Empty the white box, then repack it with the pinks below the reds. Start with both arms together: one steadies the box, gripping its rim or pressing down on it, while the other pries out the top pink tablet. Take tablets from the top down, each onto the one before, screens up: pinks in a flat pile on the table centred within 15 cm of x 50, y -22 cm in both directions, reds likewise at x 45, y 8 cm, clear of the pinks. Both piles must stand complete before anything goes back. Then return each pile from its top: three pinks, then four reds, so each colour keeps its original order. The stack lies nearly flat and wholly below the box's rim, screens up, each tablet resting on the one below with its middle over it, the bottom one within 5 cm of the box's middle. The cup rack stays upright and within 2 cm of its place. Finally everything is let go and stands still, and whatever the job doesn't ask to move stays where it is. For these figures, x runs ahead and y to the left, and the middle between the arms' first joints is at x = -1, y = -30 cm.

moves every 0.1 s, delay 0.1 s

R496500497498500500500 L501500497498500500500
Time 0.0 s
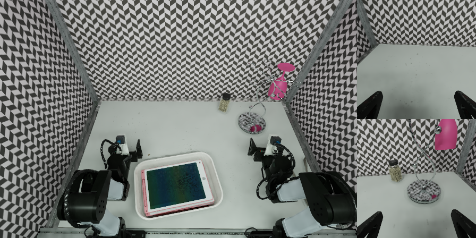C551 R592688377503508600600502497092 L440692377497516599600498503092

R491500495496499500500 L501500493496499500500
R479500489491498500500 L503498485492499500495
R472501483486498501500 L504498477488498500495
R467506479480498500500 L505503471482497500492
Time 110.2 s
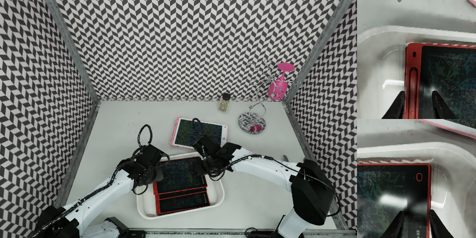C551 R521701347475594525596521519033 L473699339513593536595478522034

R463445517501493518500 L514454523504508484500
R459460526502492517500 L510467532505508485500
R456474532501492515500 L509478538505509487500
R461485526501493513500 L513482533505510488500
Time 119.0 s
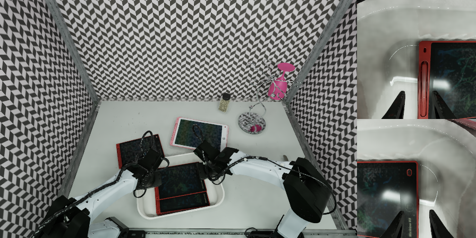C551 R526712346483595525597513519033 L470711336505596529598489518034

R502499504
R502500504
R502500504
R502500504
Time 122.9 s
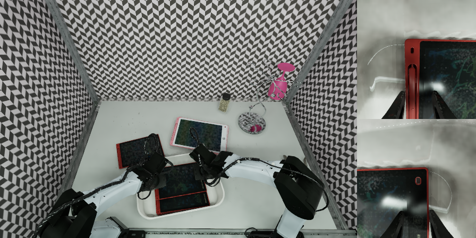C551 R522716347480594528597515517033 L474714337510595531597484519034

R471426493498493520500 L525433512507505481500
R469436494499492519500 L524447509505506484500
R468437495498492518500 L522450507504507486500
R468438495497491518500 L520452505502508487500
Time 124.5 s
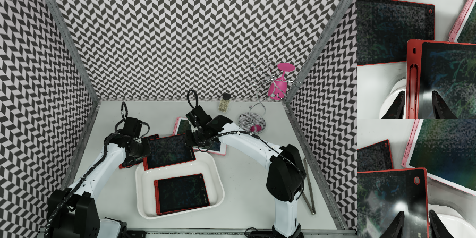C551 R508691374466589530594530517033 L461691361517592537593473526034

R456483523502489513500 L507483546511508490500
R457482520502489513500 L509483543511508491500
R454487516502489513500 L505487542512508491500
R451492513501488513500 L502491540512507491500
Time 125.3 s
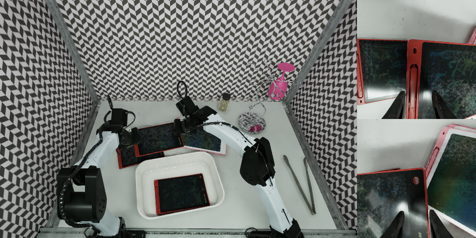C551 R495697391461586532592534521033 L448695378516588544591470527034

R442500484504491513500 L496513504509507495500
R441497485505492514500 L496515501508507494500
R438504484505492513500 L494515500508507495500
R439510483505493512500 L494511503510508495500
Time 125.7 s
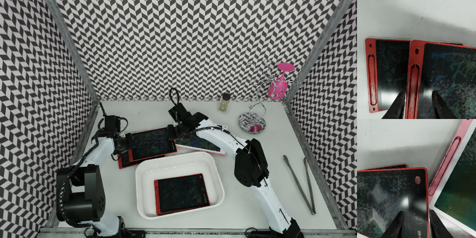C551 R487703388459585532591535524033 L440703375513589544591472530034

R443509485505493512500 L498507505511509494500
R444509484504493512500 L500509505510509494500
R448507485504493511500 L503508507511510494500
R452503487504493511500 L507507508510510494500
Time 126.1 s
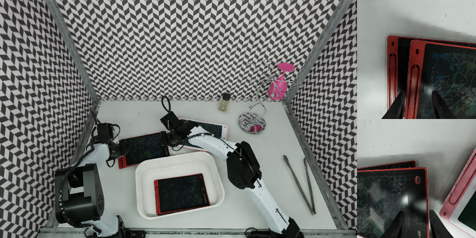C551 R479711386458584534590535525033 L432709373510588546591473531034

R454501487504493511500 L510508509508510495500
R457495489505494512500 L513508509507510495500
R457491490505493512500 L514508508506509496500
R458493488503493512500 L515507506505509495500
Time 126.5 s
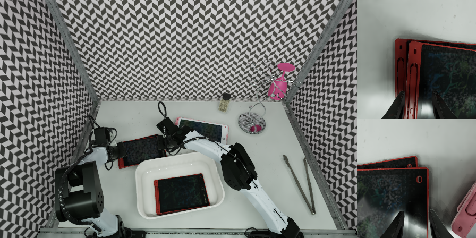C551 R476717386460584536591533525033 L429713373509587549592474529034

R459496486502492511500 L516506506504508495500
R460498484501491511500 L516505506504508495500
R460500482500491510500 L516506505504508496500
R461500481500491510500 L516507504503508496500
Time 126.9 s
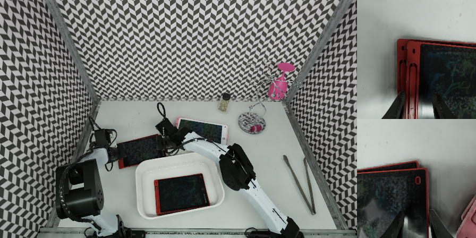C551 R475718387460583539591533525033 L428716373508587549592475529034

R462502480500490509500 L516506505503508496500
R462504479499490509500 L517506505503508496500
R463504478499490508500 L517506503502508495500
R464504477498490508500 L518506502502508495500
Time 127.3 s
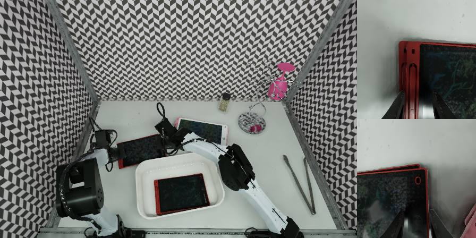C551 R474718388459582541591533525033 L427716374506586551593477528034

R465504476497490508500 L519505501501508494500
R465504476497490508500 L519505500501508494500
R465504476497489508500 L520505500501508494500
R465504476497489508500 L520505500501508494500
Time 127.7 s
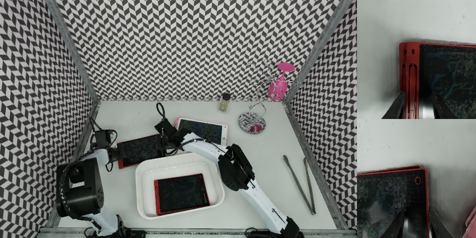C551 R473718388459581541591533525033 L427717374506586551593477528034

R466504476497489508500 L520505500501508494500
R466504476497489508500 L520505500501508494500
R470505478497490507500 L516505499500507494500
R474505480497491506500 L513505498500506495500
R485505485497493504500 L504505496499505497500
R496506490497495501500 L495504494499503499500
R506498494497497499500 L489497493498501500500
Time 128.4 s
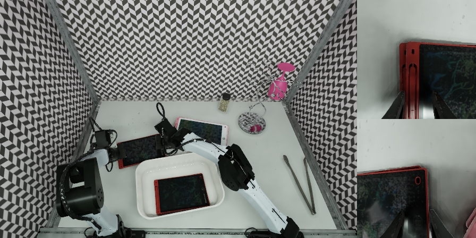C551 R473718389459581542591533525033 L427717374506586551594477527034

R518490497497498496500 L485491491498500502500
R527473496496499495500 L492476490498500503500
R533457494497499494500 L499459492499500504500
R537438492498498496500 L514443494501501504500
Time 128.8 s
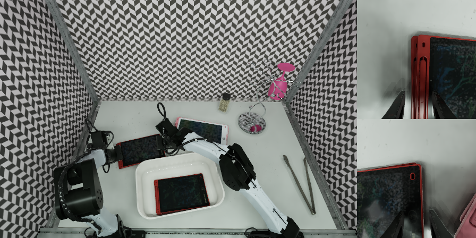C551 R477718388462583539592531524033 L424715371505587548593479529034

R537423490501497498500 L525439492500501504500
R538426480502497498500 L536451481497502503500
R541438472501497498500 L538463471494501502500
R539462464499497496500 L533480463492499501500
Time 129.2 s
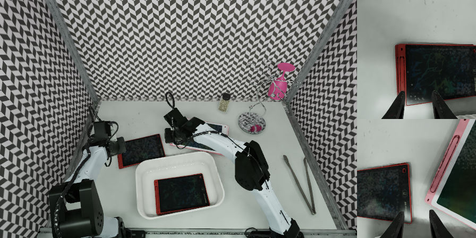C551 R488700385465585539593528522033 L433696370503585552595482524034

R535477463498498495500 L528489462492499501500
R529485466498498496500 L523494464493499500500
R527488465499499496500 L522499463493499500500
R525487464499500497500 L522504461492500500500
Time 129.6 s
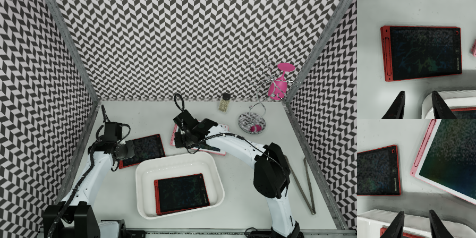C551 R500696374470589535595523521033 L444691361505588548596483522034

R523486461500500498500 L522507460492500501500
R514484473 L513506471493499501500
R515486474500501500500 L513506471494499501500
R518487473500502500500 L515506470494499501500
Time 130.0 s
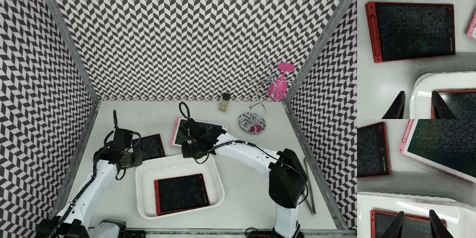C551 R508696363475591533596519521033 L452691351506590543597484520034

R523490464499502498500 L521505464494500501500
R516488472 L514504472495500501500
R516487473500501499500 L512504472495498501500
R520491471499502499500 L512506470494498502500
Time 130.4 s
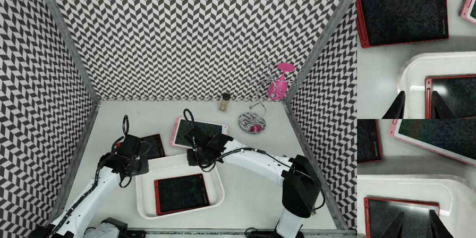C551 R514695354478592532597517519033 L459691343508592539597484517034

R527494463497502497500 L519506464493500502500
R519492472 L511505473495499502500
R518494473499502499500 L509509473495497502500
R521500471498502498500 L510512472495497503500
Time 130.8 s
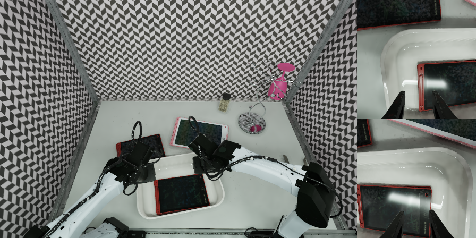C551 R520695345481594529597514517033 L466692335510593535598485514034

R523503468498502497500 L512513471495498503500
R518509473498502498500 L510520475495498502500
R514516479 L504527481496496502500
R511518485 L501527486498496502500
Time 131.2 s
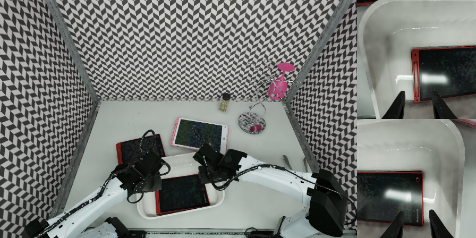C551 R527700335485595527598511515033 L472696327509595530598487512034

R504516492 L501523494500497501500
R497509500503501504500 L501519501502497500500
R494507502503500504500 L500518504502497500500
R494506502503500504500 L499517503
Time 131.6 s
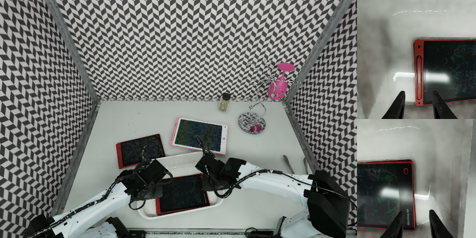C551 R531708332488596525599509514033 L472704323508596528598488514034

R494506502502500503500 L499514503
R496506501 L499510503
R496506501 L499509503
R497507500 L498510502
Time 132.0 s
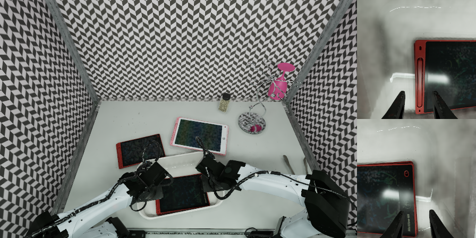C551 R530710332486595526599511513033 L473708324508596528598487515034

R498508500 L497512501
R498508499 L497512501
R498505500 L497508501
R497502500 L497505501
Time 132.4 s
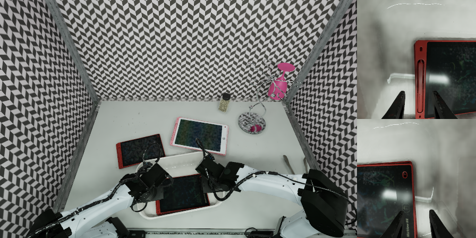C551 R530713332486595526599511513033 L473711324508596528598487515034

R497500500 L497503501
R498499499 L496503500
L496503500
L495503500
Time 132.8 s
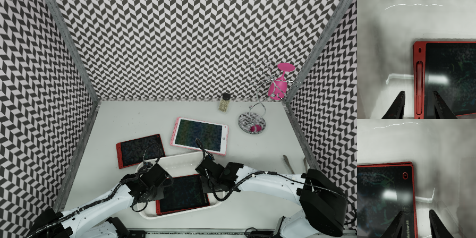C551 R529713332485595527598511513033 L473711324509595529598486515034

L495503500
L496503500
L496503499
L496503499
L495503499
L495503499
L495503499
L495503499
L495503500
L496503500
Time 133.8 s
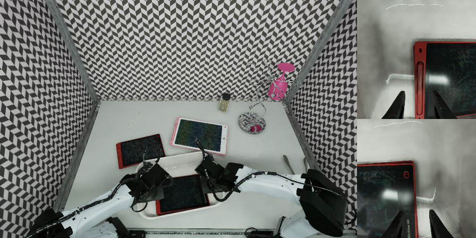C551 R529713332485595527598511514033 L473711324508595529598487515034

L498501500
hold
L498501500
L498501500
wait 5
R499501500 L500503499
R499503500 L500504499
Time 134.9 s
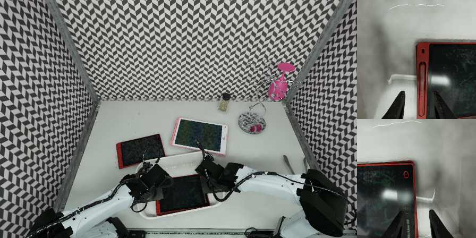C551 R529713332485595527598511514033 L472711324507595529598488516034

R498508499 L500508499
R497512499 L502510499
R497517499 L503512499
R497521498 L505512500
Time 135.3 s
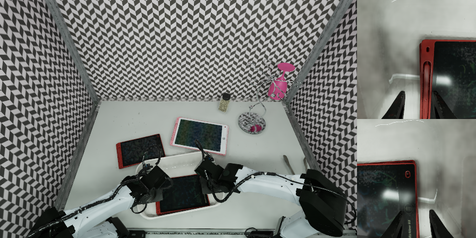C551 R529714332485595527598511514033 L472714323506596528598490515034

R494518499 L508509503
R492514499501500501500 L510506504
R489508500 L514503505502500497500
R487507500500500502500 L516502504501500497500
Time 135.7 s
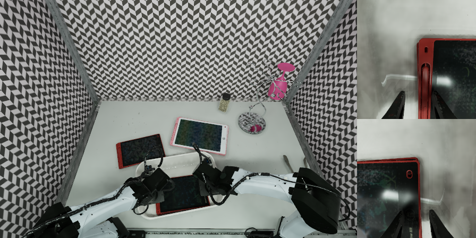C551 R527717331485595527598512515033 L473717324506595530598489515034

R484505500499499503500 L518500504500500496500
R480503500499499505500 L521498504500500495500
R476500499499498508500 L524495505501501491500
R471496499499497511500 L528491507502502488500
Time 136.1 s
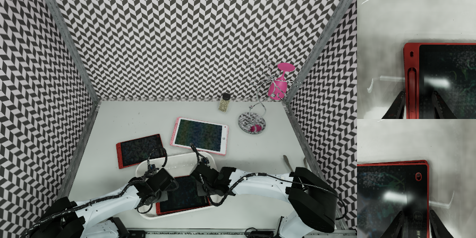C551 R524717332484594529598512515033 L477717325507594532598488515034

R466492500499496515500 L531487509503503484500
R462488501499495518500 L536483511504504481500
R462483500499495519500 L536478511504504480500
R462477500499495521500 L535474511504504478500
R464466500499495522500 L534463510505505477500
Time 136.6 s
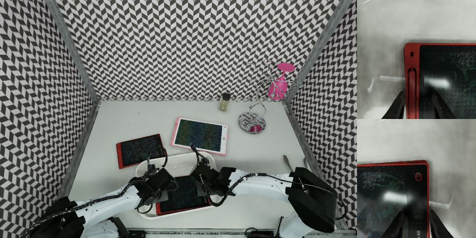C551 R524717332484594529598512514033 L476717325507594532598487516034

R466456500498494523500 L532455509505505477500
R468443499498494523500 L531444507504506478500
R469435499498494521500 L530436506503506480500
R469429500499494520500 L528431507503506482500
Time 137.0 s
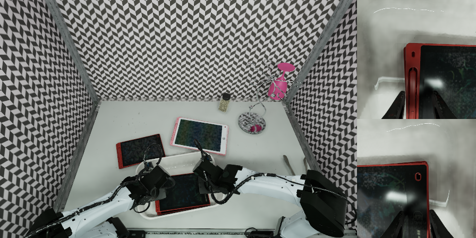C551 R525710332479594528597518513033 L476709326514593534596480517034

R469429500499493519500 L526430505502507483500
R467437505499492518500 L522439511502507484500
R465446511499491517500 L519447516502507484500
R460460522499491517500 L514461526503507485500
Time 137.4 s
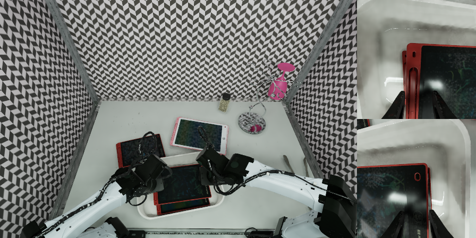C551 R524694334474592529597523512033 L475694328516592536596476518034

R457472530499490516500 L511470535504507486500
R461485523499490513500 L515478529504509488500
R462490525500490512500 L516480533506510488500
R462489529502490512500 L514480538508509488500
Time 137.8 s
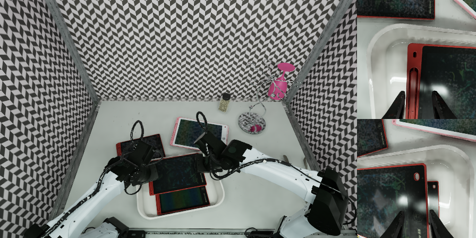C551 R519688343470591528595528513033 L471691335516593534595475522034

R462487530502490513500 L515478539509508487500
R461487533503490513500 L513478544510507488500
R461487535503490513500 L511478546511508488500
R462487531503491513500 L513478543511508488500
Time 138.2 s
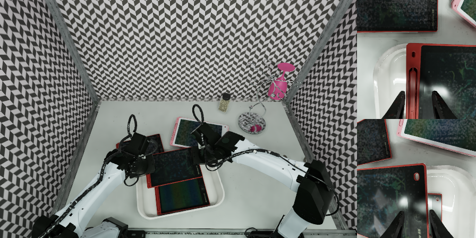C551 R515689353468591528595529515033 L467692343517593533594475522034

R460488533503491513500 L512478546512507488500
R461489534503490513500 L511477548512507489500
R462489530502490513500 L512477545511507489500
R461490530502490512500 L512477548512508488500
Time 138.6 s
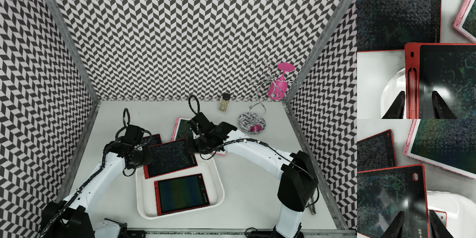C551 R510689364466589530594531517033 L462692353516592535594474524034

R460490531502490512500 L510477550512507489500
R462490527502490512500 L512477545512507489500
R463492527501490512500 L513477548512507489500
R462494527500489511500 L512477550512508489500
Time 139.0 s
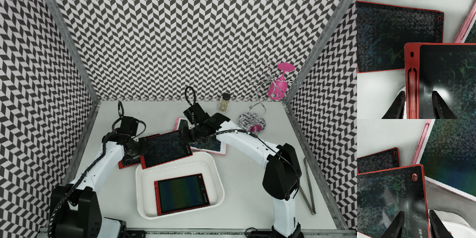C551 R505688376463587532593533518033 L458693363515592537593474526034

R462493523500489511500 L512477547512507489500
R459499520500489511500 L509482545513507489500
R456504514499489511500 L507485541513507489500
R447511508500489511500 L498492536513507490500
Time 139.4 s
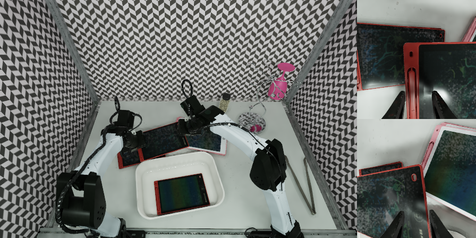C551 R500689387461586534592534520033 L454694372515591539592473527034

R443518501501489511500 L493497531514507491500
R441523489501489510500 L491501520514507492500
R437522484502490511500 L489509510512507493500
R442513487503492511500 L496507507511508493500
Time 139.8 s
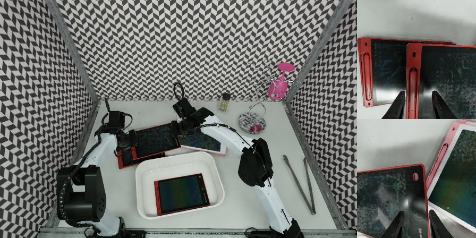C551 R491697389459586532591535523033 L444699376513590543591472530034

R443512489505493512500 L497504508512509493500
R442513490505494512500 L497503510514509493500
R446510492505495513500 L501500511514509492500
R447514490505495512500 L502502510513509493500
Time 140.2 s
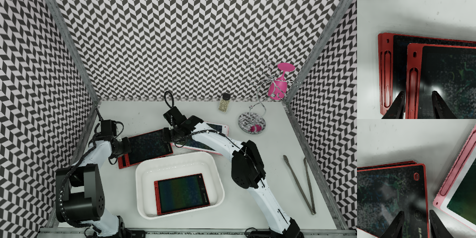C551 R482705386458585532590534526033 L435707373510590543591474532034

R450512492505495512500 L505500513513510494500
R453509493504495512500 L508498514512510493500
R457510492503494511500 L512500514511510494500
R460508492503494510500 L515501514510510494500
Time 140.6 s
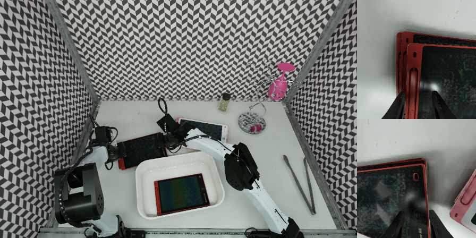C551 R476712385459584535590534526033 L429712371508589546592476532034

R460502493503494511500 L517502513509510494500
R460497493503493512500 L516499513508510493500
R461498491503493512500 L516498514507509494500
R462500489502492511500 L517498513507509494500
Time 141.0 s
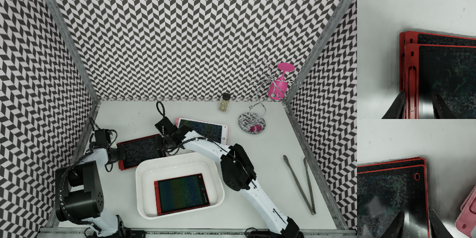C551 R475715385460584536591532525033 L428715371507588547592476530034

R463504488502492511500 L518500512506509494500
R463506486501492510500 L518502510505509494500
R463508485500492510500 L519504508504508494500
R463510484499491509500 L519505506504508494500
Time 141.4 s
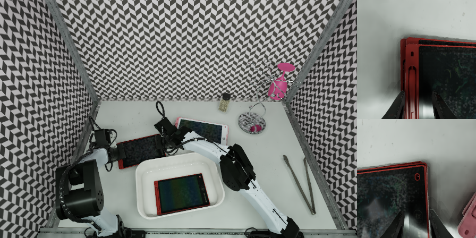C551 R474716387460583539591532525033 L427715373506587549593478529034

R464509483499491510500 L520504505503508493500
R465509482498491509500 L521503505503509493500
R466509481498491509500 L522501505503509492500
R467509481498491509500 L521500505503509492500
